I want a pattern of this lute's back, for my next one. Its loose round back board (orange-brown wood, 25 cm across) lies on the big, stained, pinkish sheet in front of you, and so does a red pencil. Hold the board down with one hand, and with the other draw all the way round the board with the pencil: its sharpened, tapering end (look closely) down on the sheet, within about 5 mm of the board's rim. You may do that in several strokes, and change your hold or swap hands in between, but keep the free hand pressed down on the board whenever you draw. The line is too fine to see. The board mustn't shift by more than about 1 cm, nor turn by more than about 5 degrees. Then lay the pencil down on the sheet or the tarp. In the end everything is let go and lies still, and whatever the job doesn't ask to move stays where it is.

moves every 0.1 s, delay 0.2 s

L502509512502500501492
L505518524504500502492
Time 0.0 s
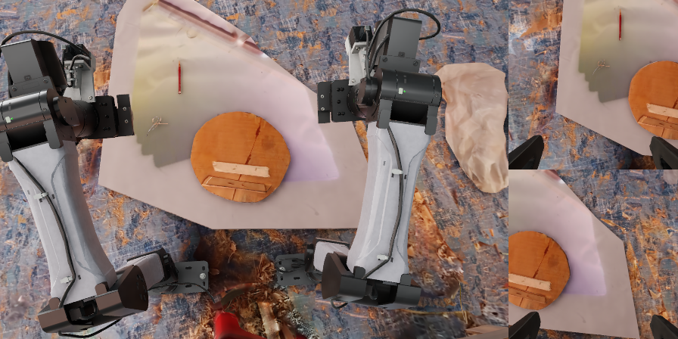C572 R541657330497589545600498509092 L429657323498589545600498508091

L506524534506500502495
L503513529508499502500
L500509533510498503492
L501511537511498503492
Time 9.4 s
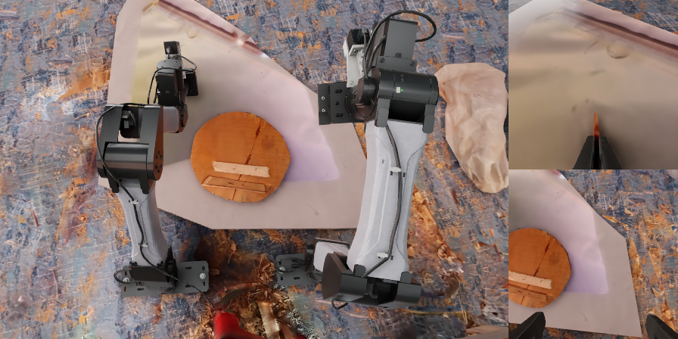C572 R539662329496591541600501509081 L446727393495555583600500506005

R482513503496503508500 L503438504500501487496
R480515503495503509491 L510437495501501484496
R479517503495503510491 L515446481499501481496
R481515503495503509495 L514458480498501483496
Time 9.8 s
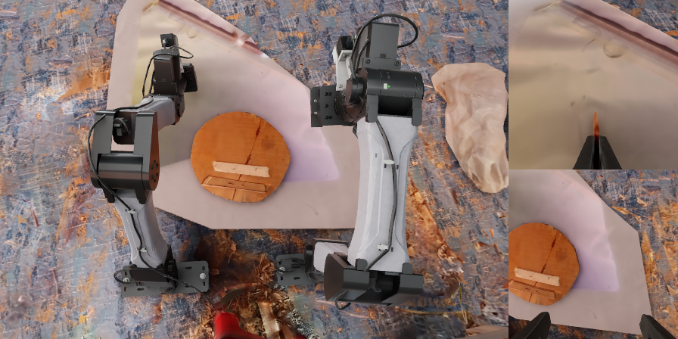C572 R535666329492593536600506507068 L448717391501561579599489507005

R480516503495503509491 L518466473497501482496
R478517503494503509491 L521475466495501482496
R480515502494503508495 L520480468495501484496
R479516502494503509491 L521478467495500483496
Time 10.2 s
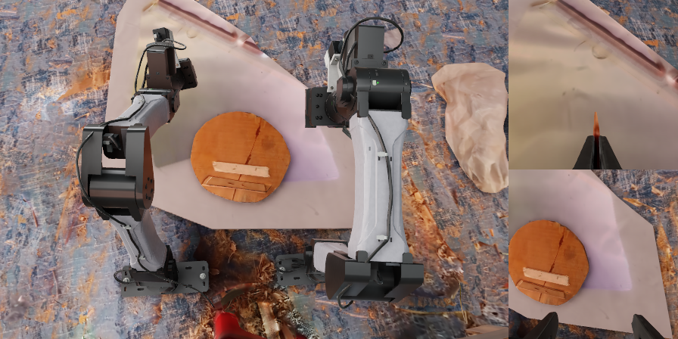C572 R530672330487594531599512504057 L451713382509567573596475511005

R478517502493504509491 L525476467495500482496
R480516501494503508495 L524477470496500484496
R479517501493503508491 L526477468495500483496
R479518501492504508491 L526479466494499483496
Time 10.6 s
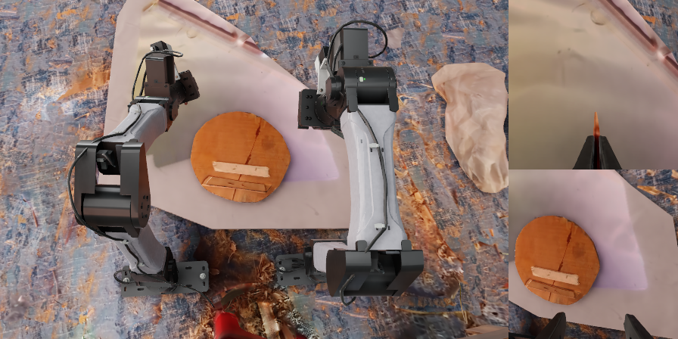C572 R525677330483595526598518501046 L455713372516573566592464517005

R480516501493503507495 L524481468494499485496
R479517500492504508491 L525481466493498485496
R478518499492504508491 L526481464492497484496
R480516499492504507495 L523483467493498485496
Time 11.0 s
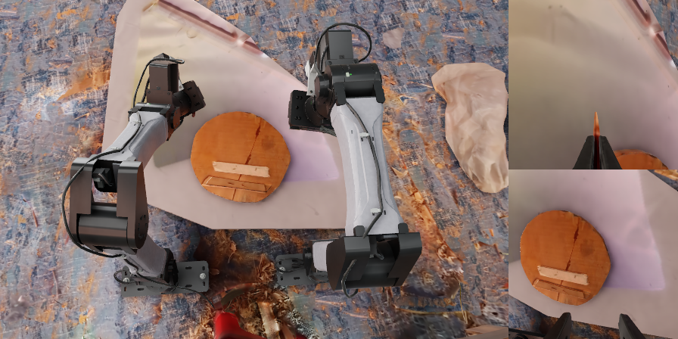C572 R521682331479596520597522497034 L461712362523578559586456525005

R479517499491503507491 L523483465491497485496
R478518499491504507491 L524484463490496485496
R480516498492504506495 L523485466491497487496
R479517497491504506491 L524485463490497487496
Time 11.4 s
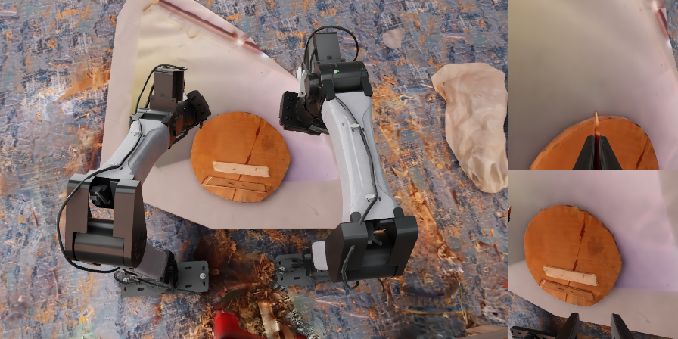C572 R516686331476596515597525494023 L466712353528581551581451533005

R479517498490504506491 L524486461488495487496
R481516498490504506500 L521487465489496488496
R480518497489504506494 L522487462488495488496
R479519496489504506494 L523488460487494488496
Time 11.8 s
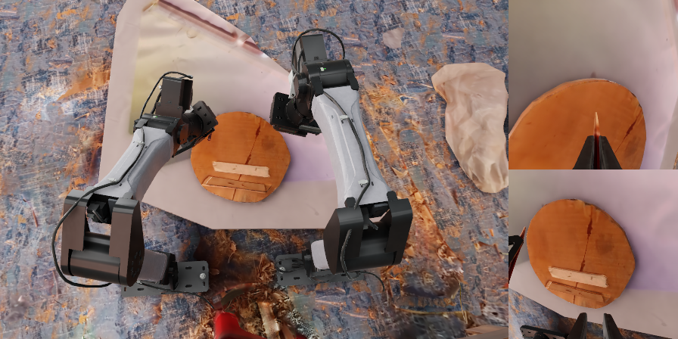C572 R511692332473596508595528489012 L472711341534585540574450545005

R480516496490504505500 L521489463488495489496
R479518495489504505494 L522488461487494490496
R479518495489505505494 L521489459486492490496
R482517495490504504500 L520489462487493491496
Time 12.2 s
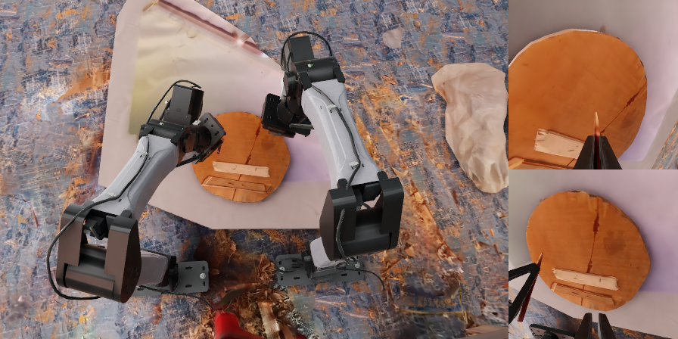C572 R506697332470595502594530484000 L478711331537588530568452556005

R481518494489504504500 L520490459486492491496
R480519494488505504500 L520490458484491492496
R482517494489504504500 L518491462486493493496
R482519493488504504500 L519491460485492493496
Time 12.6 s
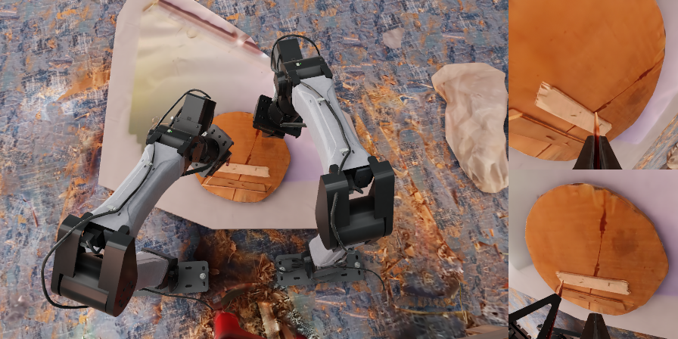C572 R502703332468595496593531479000 L484710320539590519562459567005

R482520493487505503500 L519491458483490494496
R484518493488504503500 L517491461485491494496
R485519492488504503500 L516492461485491495496
R487516493489504503500 L514492463485491495496
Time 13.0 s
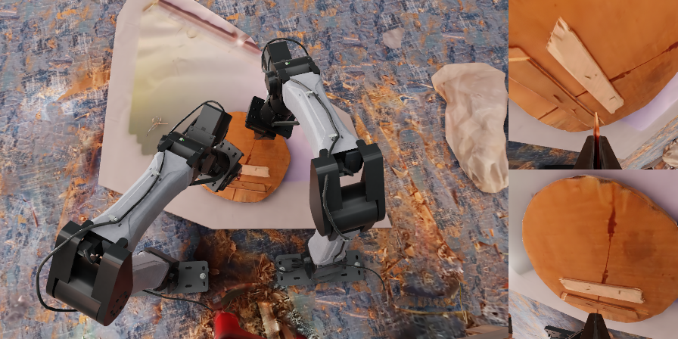C572 R498708333466594490592530474000 L489710310539591509556468577005

R488516493489504502500 L515493463486491496496
R489513492490503502500 L511492470488492496496
R491512492490503502500 L508494474490493497496
R493510493491503502500 L506496479491494497496
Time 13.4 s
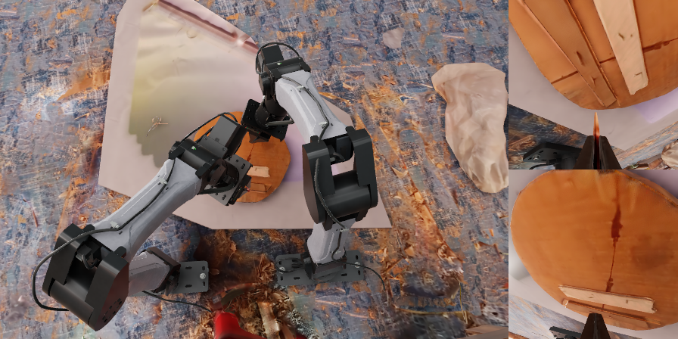C572 R496713333465593485591529470000 L493711302539592501550478584005

R495510493491503502500 L506497480491495497496
R495509493492503502500 L505498481492496497496
R496507493492502502500 L505498482492496497496
R496507492492502502500 L504499482492497498496
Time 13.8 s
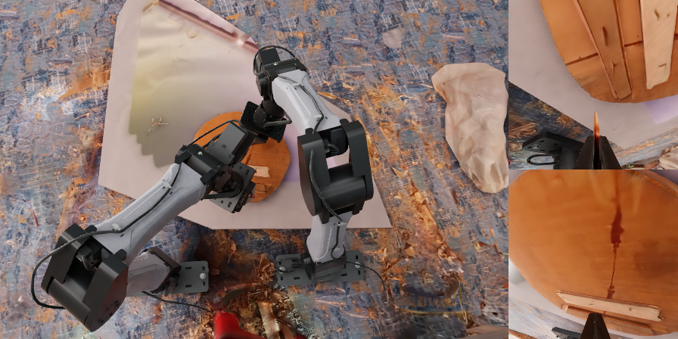C572 R495716333465592483590529468000 L495712299539592498546483587005

R497508492492502501500 L505498484493497498496
R497507492492502501500 L505499484493497498496
R498505492493502501500 L503499486494498498496
R498503492493502502500 L501499488495499498496
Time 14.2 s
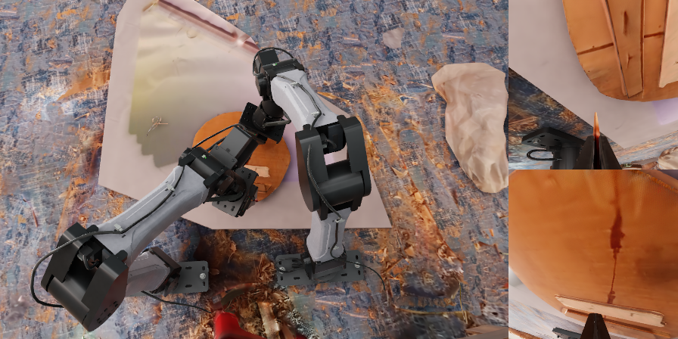C572 R495718333465592481590528467000 L496712295539592495543487589005

R497502492494502502500 L501497491496499497496
R497502492494502502500 L501497492496500497496
R497502492494502501500 L501496492497500497496
R498502491493502501500 L501496492497501498496
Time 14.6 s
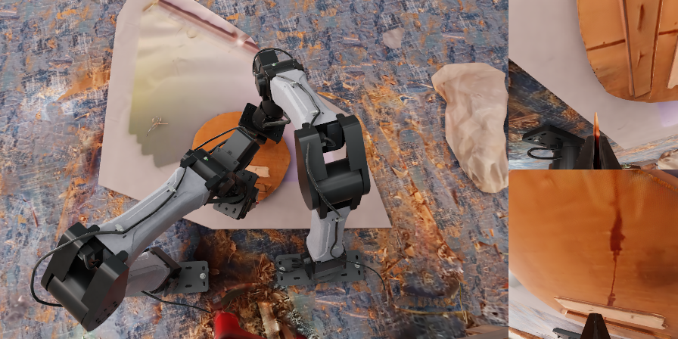C572 R494718333464591481590529467000 L496713295539592493542489590005

R499502491494502501500 L500497493498500498496
R500501492495501500500 L500497495
R500500493496500500500 L499497496
R501500493497500499500 L500496498
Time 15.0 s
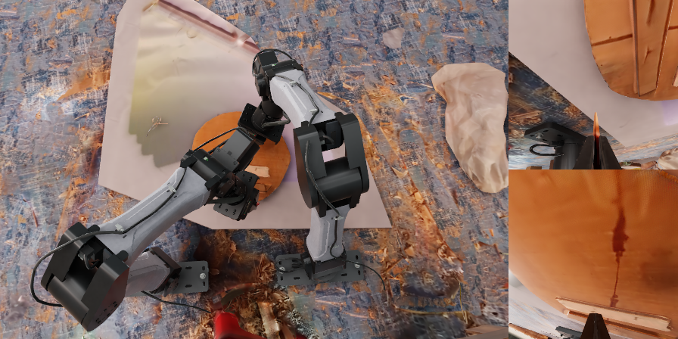C572 R493719333462590479589529465000 L496713293540591491542491590005

R502500495 L500497500
R502500496
R502500498
hold
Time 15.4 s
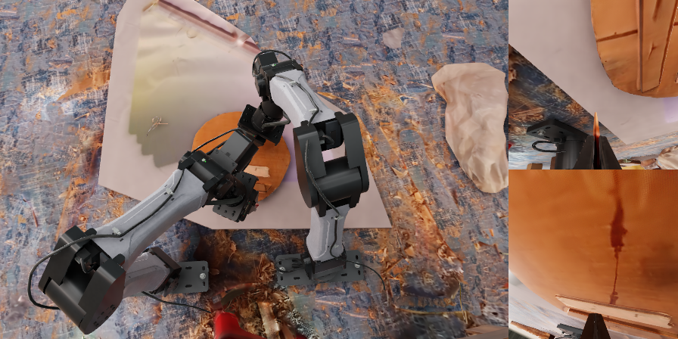C572 R494719332462590477589528464000 L496712293541591491542490590005

hold
hold
hold
R502503500 L500502501
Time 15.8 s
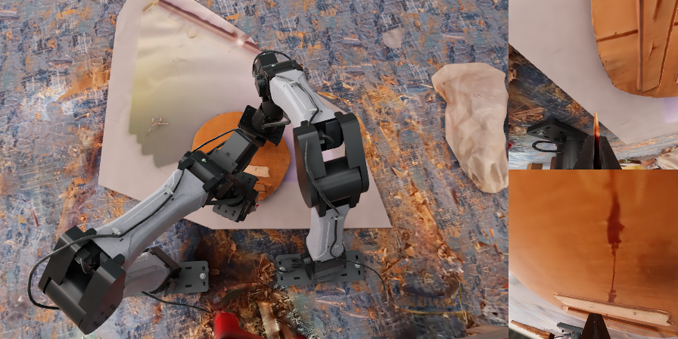C572 R494719331463590476589527463000 L496712293541591491542490590005

R503505500500500498500 L500505503499501499496
R503505500 L500506503
R503507502501499497500 L500508503
R504509502501499496500 L500510505
R505509503501499496500 L500510506500501499496
R506510504501499496500 L502510507500502498496
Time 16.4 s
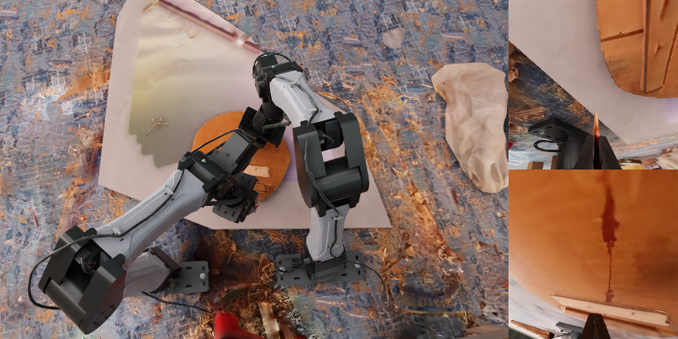C572 R494720330463590475589526463000 L496713292541591490542492591005

R507511504502499495500 L502509508500502497496
R506510504502499495500 L503508508501502497496
R506511504502499495500 L503507508501502498496
R507511506503499495500 L504507507502503498496
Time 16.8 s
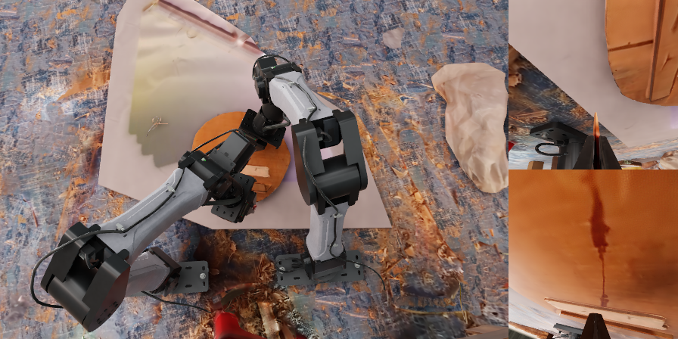C572 R495722329465590473590523463000 L495715292541590488541493591005

R506511506503499496500 L503507508502502498496
R506511507503499496500 L503507508502502498496
R506512508504499495500 L502507508501502498496
R505511509504499496500 L503507508501502498496
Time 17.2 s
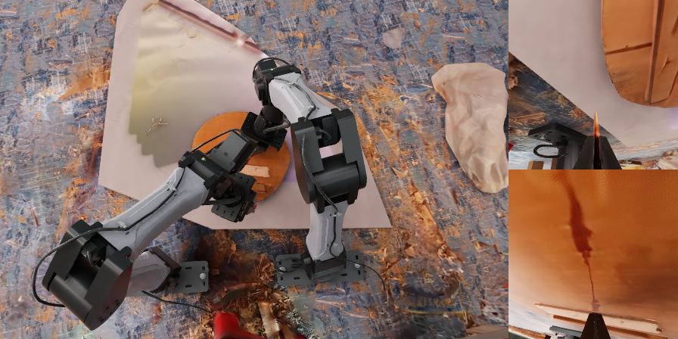C572 R496723328467590472590521463000 L495715292542590488541493591005

R506512509504499495500 L503507508501502498496
R506512509504499495500 L503507507501502498496
R505511509505499496500 L502507507501502498496
R506511509505499496500 L502508507501502498496
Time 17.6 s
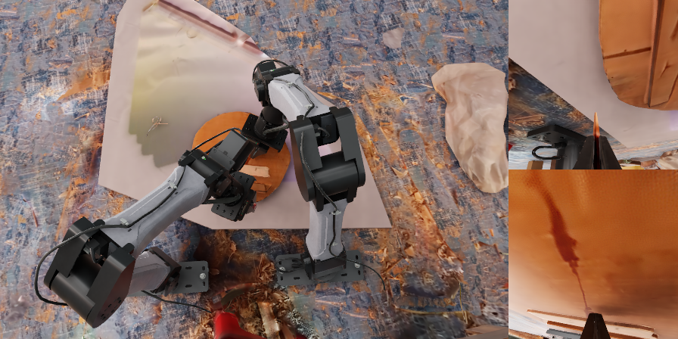C572 R497725328470591471591518463000 L495716293542590487541493591005

R507513509504499495500 L502508507502502498496
R500500500500500500500 L500500500500500500496
L500500500
hold
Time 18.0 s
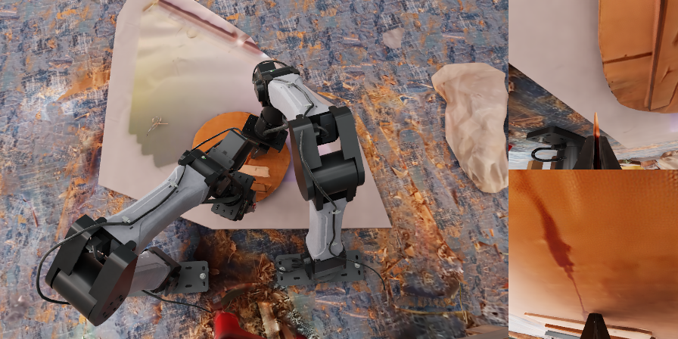C572 R497725328470591471591518463000 L495717293543590487541494591005

hold
R505508499500499497500 L499506515505501501496
R509515497499499494500 L499512529509503502496
R511518497498499493500 L499515535511504503496
R514523495498498491500 L492515534509503506496
R517528494497498489500 L487510530507502508496
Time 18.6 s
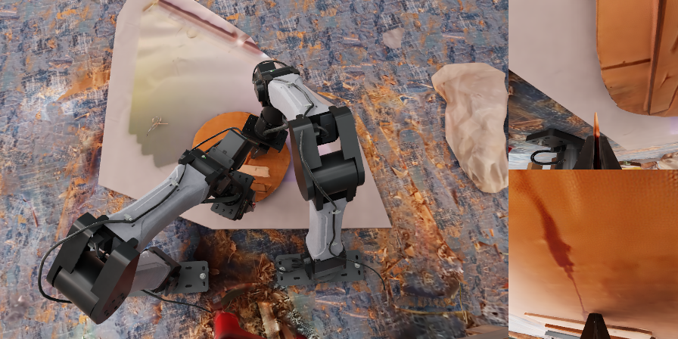C572 R497725328470591471591518463000 L494720296540591488542494591005

R522532493497498487500 L479507523505502511496
R526535493497497484500 L471508514502503515496
R527537492497497484500 L471505514504503514496
R527538492497496483500 L473502515505503512496
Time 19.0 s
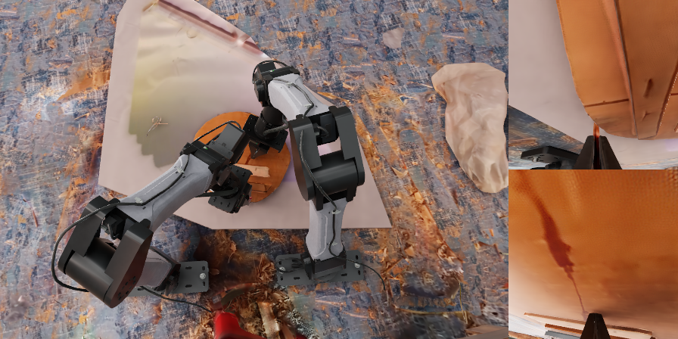C572 R497725328470591471591518463000 L489722299534593487543497590005

R528539491496496483500 L476499517506504510496
R528540490496496482500 L477496519508504509496
R528539490496496482500 L478495520509504509496
R528539489496496483500 L480495521509504508496
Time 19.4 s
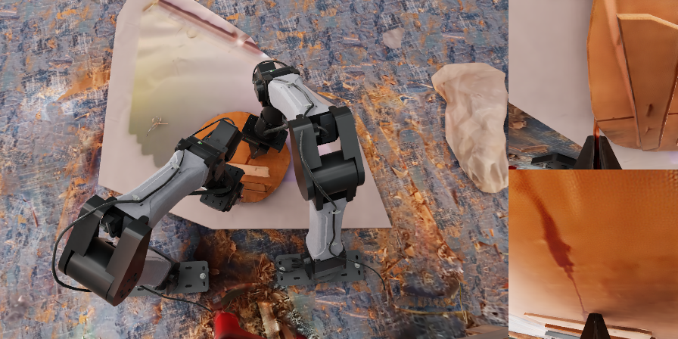C572 R497725328470591471591518463000 L484722299528595487544500590005

R528539489496496483500 L480497518508503507496
R528539489495496483500 L479499515507503507496
R527539488495496483500 L482499513506504504496
R527539488495496483500 L484499512506504501496
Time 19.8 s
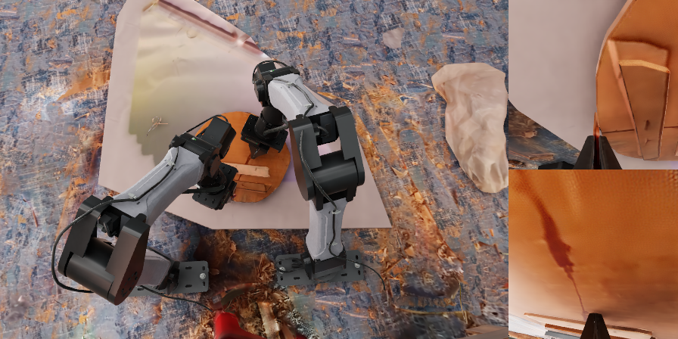C572 R497725328470591471591518463000 L479722301524596487545500589005

R527539488495496483500 L485500513505504499496
R527539488495496483500 L486501514504504499496
R527539488495496483500 L486499518505504498496
R527539488495496484500 L488497522506504497496
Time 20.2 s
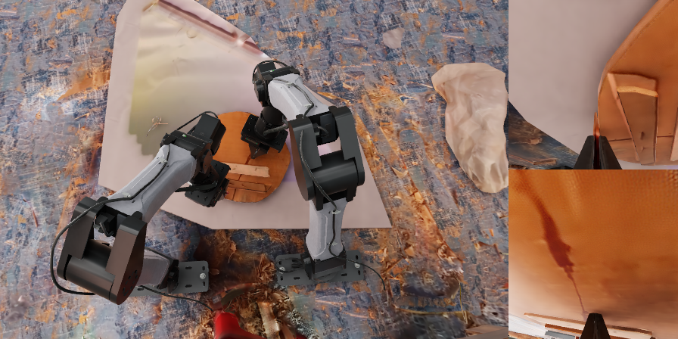C572 R497725328470591471591518463000 L475722302524596488545499589005

R526539488495497484500 L488497522506504497496
R526539487495497484500 L488497521505504497496
R525538487495496484500 L488498521505505497496
R525538487495497484500 L488498521505504496496
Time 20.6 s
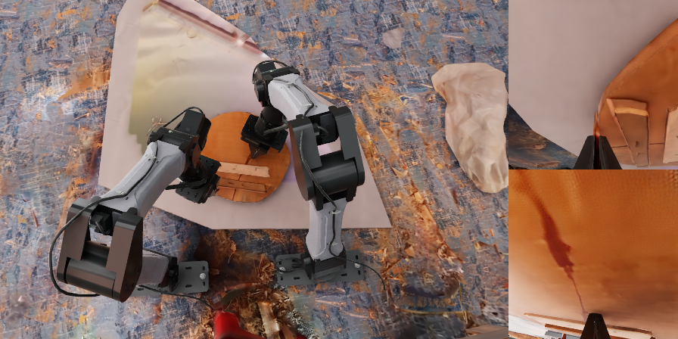C572 R497725328470591471591518463000 L470722305527596489545498590005

R525538487495497484500 L487498521505504496496
R525538487495497485500 L487498521505504496496
R524538487494497485500 L487498522505505496496
R524538487494497485500 L488499521504505496496
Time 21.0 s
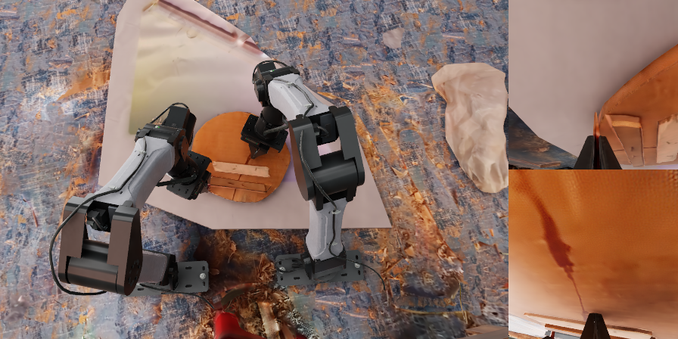C572 R497725328470591471591518463000 L465721308530595490544495590005

R523538487495497485500 L489499522504504495496
R523538487495497485500 L490499524505504495496
R523538488495497485500 L491499524505504494496
R522538488495497486500 L491500523504504494496
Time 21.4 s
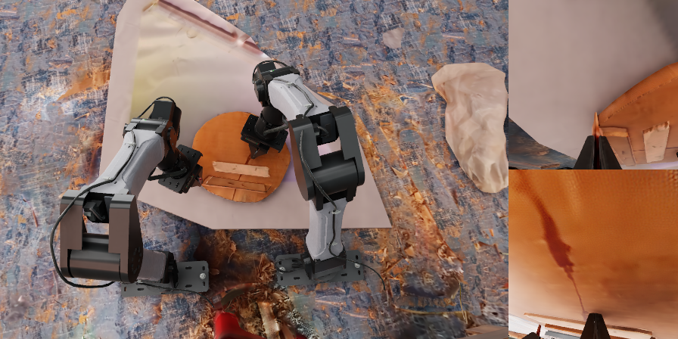C572 R497725328470591471591518463000 L461721312533594492544492590005

R522538488495497486500 L492500523503504494496
R521538488495497486500 L493500523501504494496
R521538488495497486500 L494500522500504493496
R521538489495497486500 L494501520499503493496
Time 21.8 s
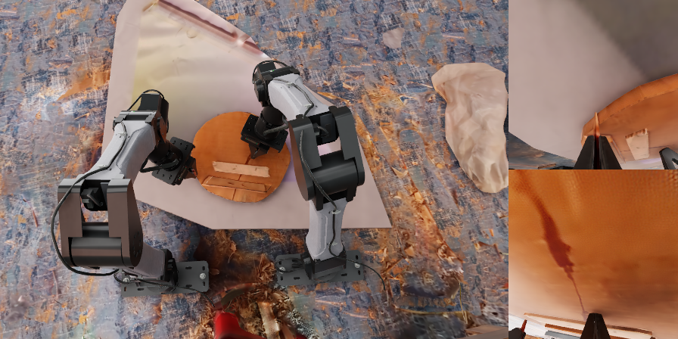C572 R497725328470591471591518463000 L458721317537592492544490589005

R520538489495497487500 L494501519498503493496
R520538489496497487500 L495501518498503493496
R519538490496497487500 L495501517497503493496
R519538490496497487500 L495502515496502493496
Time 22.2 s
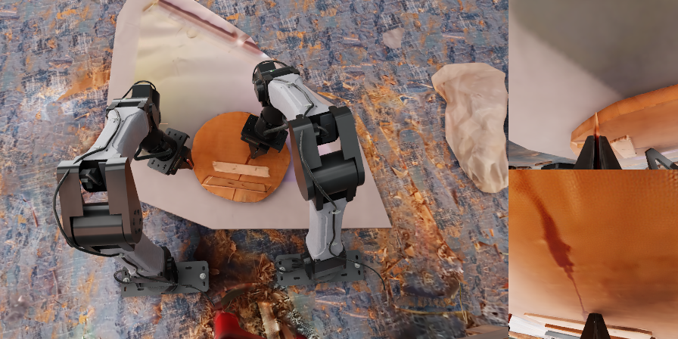C572 R497725328470591471591518463000 L456722323542590491543490590005

R519538491496497487500 L495502514495502494496
R518538491496497488500 L496503514495502494496
R518538491496497488500 L496503514494500495496
R517538492497497488500 L496504514493498496496
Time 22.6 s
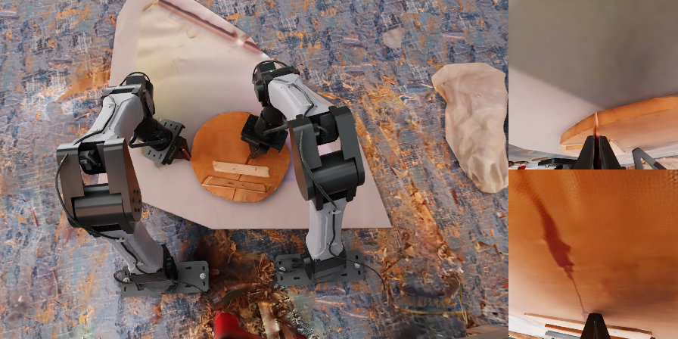C572 R497725328470591471591518463000 L454722329545588488542490590005

R517538492497497488500 L499504512493499496496
R517538493497497488500 L502505510494499497496
R517538493497497488500 L504505507494500497496
R517538493497497488500 L503504504494500497496
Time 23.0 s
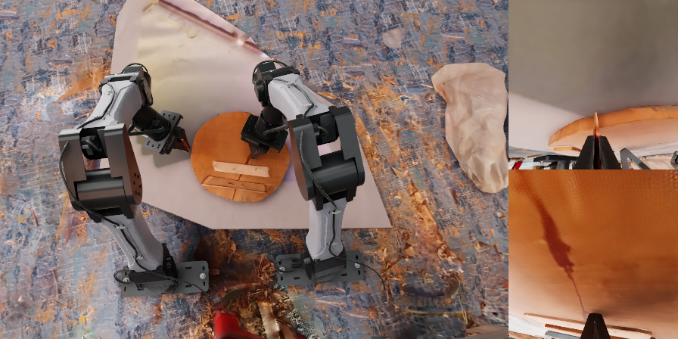C572 R497725328470591471591518463000 L454722334547587487541492591005

R517538493497497489500 L502505505495499498496
R516538493497497489500 L502505505495499498496
R516538494497497489500 L503506506495499498496
R516538494497497489500 L503506507495499498496
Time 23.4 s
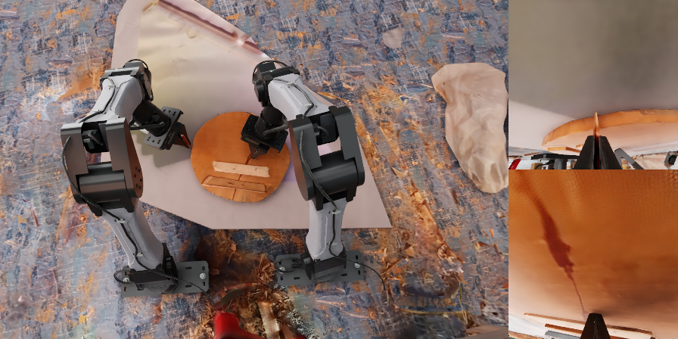C572 R497725328470591471591518463000 L454722336547587486541492591005

R516538494497497489500 L503506505495499498496
R516538494498497489500 L503507502495500498496
R516538494497497489500 L503507500496500498496
R516538494497497489500 L503506499496500499496
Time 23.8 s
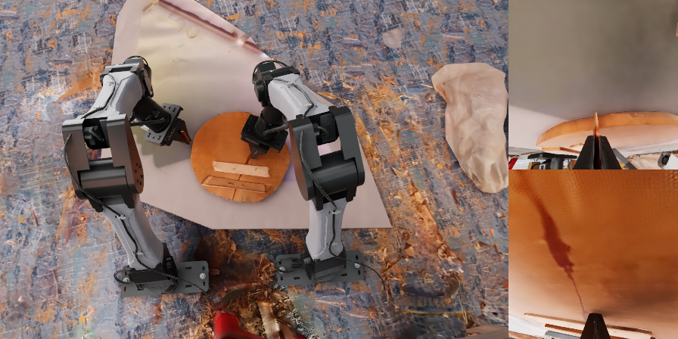C572 R497725328470591471591518463000 L454722338548587486540493591005

R516538494498497489500 L503506499496500499496
R516538494497497489500 L503507499496500499496
R516538494497497489500 L502506499496500499496
R516538494497497489500 L501506498
R516538494497497489500 L500506498
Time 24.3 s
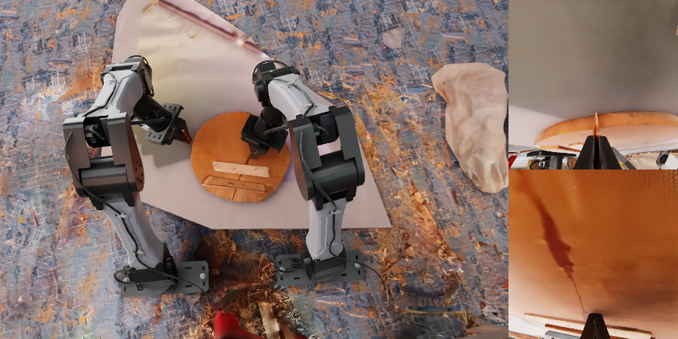C572 R497725328470591471591518463000 L455722338550585484539494592005

R516538494497497489500 L499506498
R516538494497497489500 L499506498
R516538494497497489500 L498506498
R514538502501497490500 L497492502493498500496
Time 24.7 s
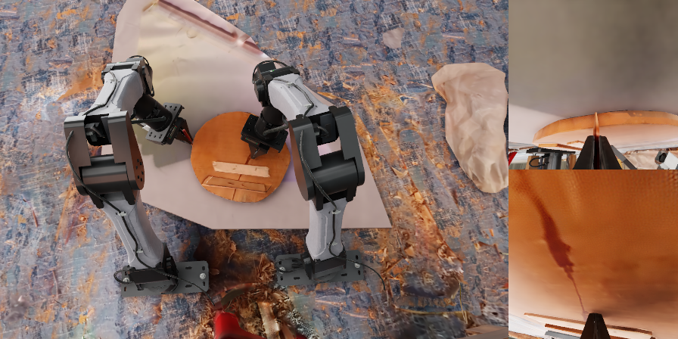C572 R497725328470591471591518463000 L455722338551585483539495592005

R512539510504497491500 L496478506486495498496
R512539511505497491500 L498477520489494498496
R513538510505497490500 L502478527493493498496
R513538511505497490500 L505483521495493498496
R513539512505497490500 L512488523495494498496
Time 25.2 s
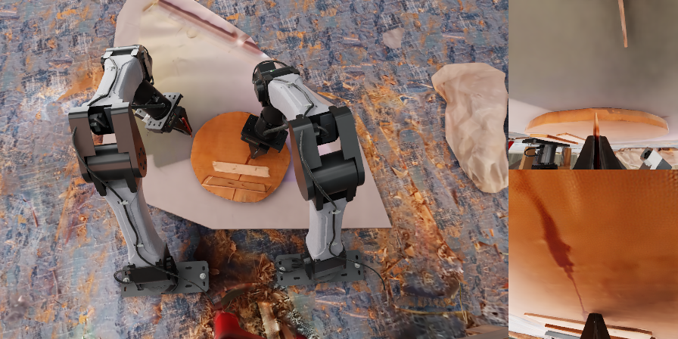C572 R497725328470591471591518463000 L455719347551584480535500594005

R514539513506497490500 L518490526496494498496
R514539513506497490500 L518491525497495498496
R514539513506497490500 L523493523499495498496
R514539514506498490500 L526494523500494498496
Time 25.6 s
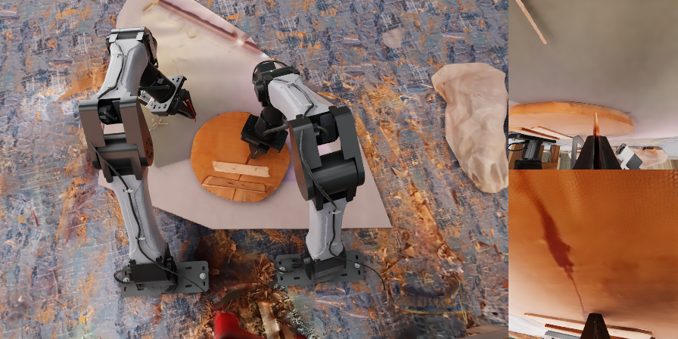C572 R497725328470591471591518463000 L460718357552583481532501595005

R515539515507498489500 L526495523502495498496
R515539515507497489500 L532497523502495498496
R514539515507497489500 L535498522501496498496
R515539515507497489500 L530499521502496498496
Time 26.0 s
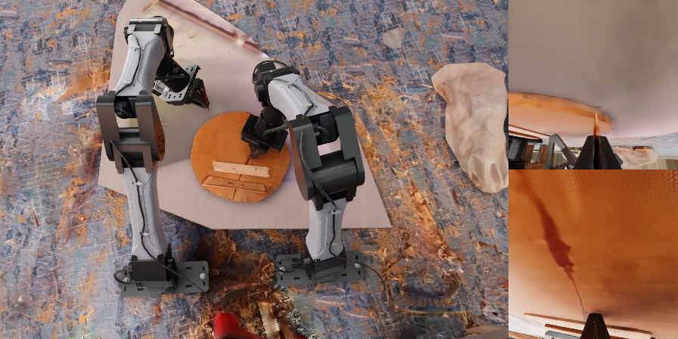C572 R497725328470591471591518463000 L468719362552583482530502595005

R515539515507498489500 L534500517501496498496
R515539515507498489500 L536500511499496499496
R515539515507498489500 L531499512500496499496
R515539515507497489500 L534491511503498498496
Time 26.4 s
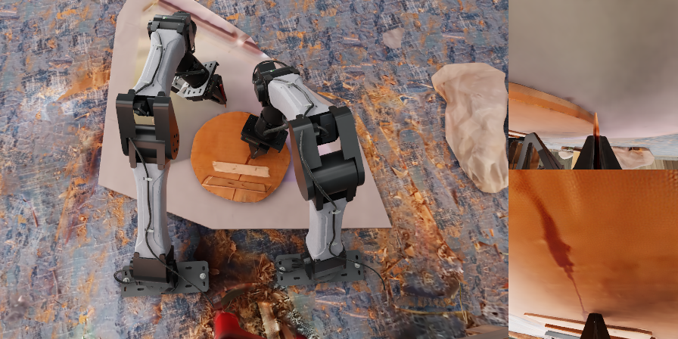C572 R497725328470591471591518463000 L481721365552583481528504596005

R515539515507498489500 L534482509505498498496
R515539515507498489500 L531478510507498498496
R515539515507498489500 L512489509508499500496
R515539515507498489500 L492499508509500502496
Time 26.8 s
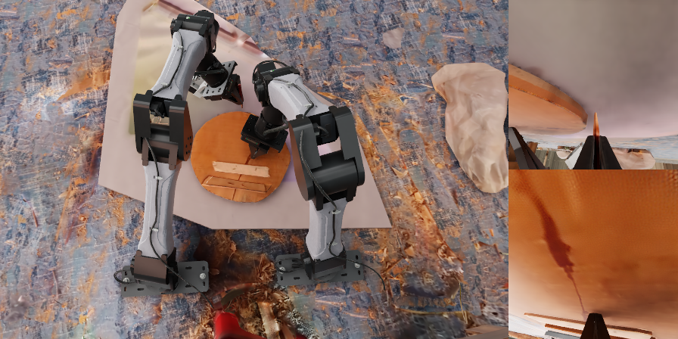C572 R497725328470591471591518463000 L491721365551584479529506595005

R515539515507497489500 L482505495503500504496
R515539515507498489500 L477503484499500506496
R515539515507497489500 L478506479497501508496
R517540518508498488500 L471508485498502511496
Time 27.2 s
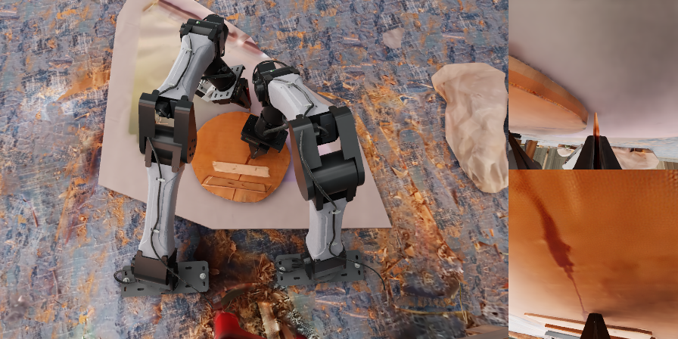C572 R497725328470591471591518463000 L492722361553582478529507596005

R519540520509498487500 L464510486497502513496
R521540521509498487500 L458512486496501515496
R520540521509498487500 L459512486496501515496
R519541520509497487500 L455513487496501515496
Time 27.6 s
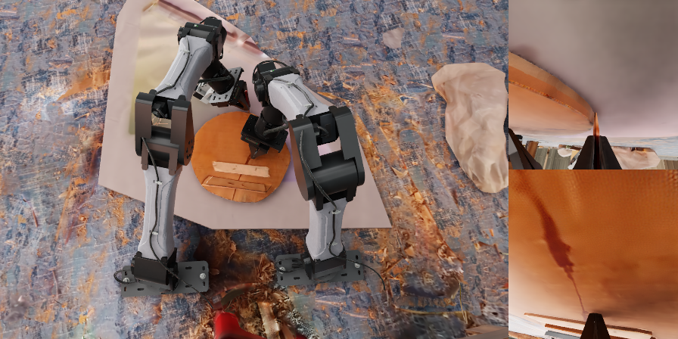C572 R497725328470591471591518463000 L492722361553582480529504595005

R519541520509497486500 L455514489497501515496
R520541520509497486500 L457515490498502515496
R520541519509497486500 L461515490498502514496
R520541519509497486500 L462515489497502514496
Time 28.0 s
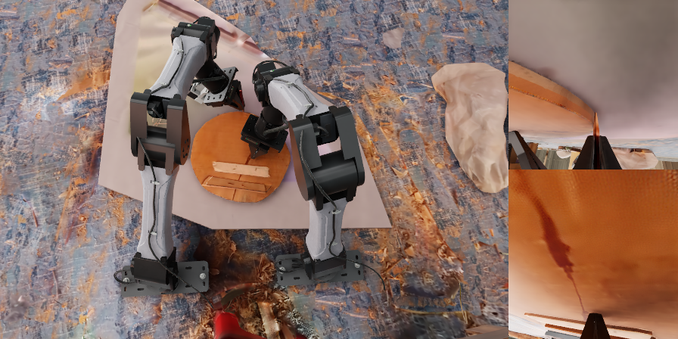C572 R497725328470591470591518463000 L487722362552583481528505596005

R520541519509497486500 L462516488497502514496
R519541520509497486500 L460516487497502514496
R519541520509497486500 L460517487496502514496
R520541519509497486500 L463517487496502514496
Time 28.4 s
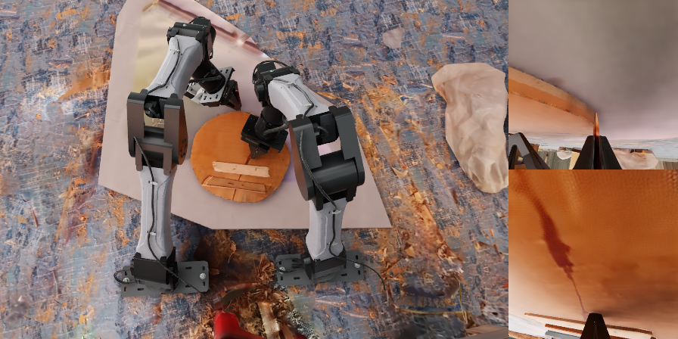C572 R497725328470591470591518463000 L485722362552583481528504596005

R520541519509497486500 L466516487496502514496
R520541519509497486500 L468516487496502514496
R519541520509497487500 L468516487496502514496
R519541520509497487500 L468516487496502514496
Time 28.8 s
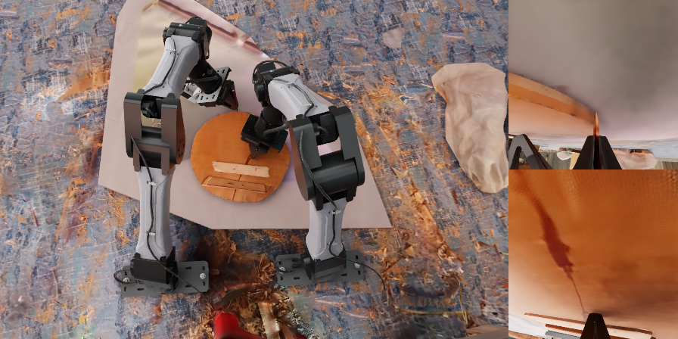C572 R497725328470591470591518463000 L484722362552583482528503596005

R519541520509497486500 L468516487496502514496
R520541520509497486500 L468516487496502514496
R520541519509497486500 L468516487496502514496
R520541519509497486500 L469511491498497510496
R520541519509497486500 L471505496499492506496
R520541520509497486500 L466506495499490506496
R519541520509497487500 L463506494499488506496
R520541520509497486500 L463507492500489507496
R520541519509497486500 L464507490500489507496
